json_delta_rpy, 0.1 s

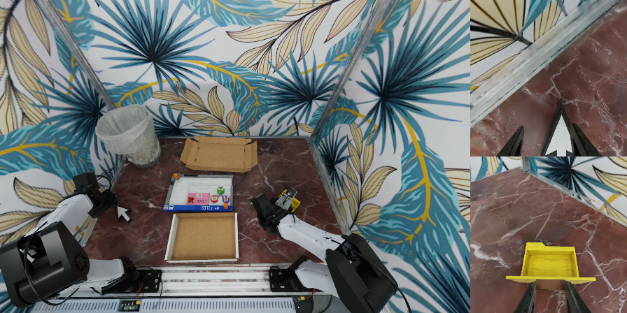R 272 -300 80, 63 -59 -50, -69 -73 0, 30. L 269 487 67, 29 35 -89, 76 -64 -1, 46. Camera -38 -64 798, 62 -1 -78, -1 -100 1

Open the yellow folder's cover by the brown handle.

{"right": {"position": {"x": -1.3, "y": 0.7, "z": -1.6}, "rotation": {"roll": -1.5, "pitch": -1.3, "yaw": -0.1}, "grip": 0.26}}
